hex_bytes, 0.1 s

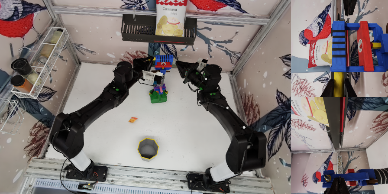R 165 587 555, -61 3 79, 0 100 -4, 0. L 33 569 559, 63 0 78, 1 100 -1, 13. Camera 935, 1 85 53, 100 -1 0

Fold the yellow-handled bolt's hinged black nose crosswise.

7FD8068047FB7F3802FFF800800800800800800FFF
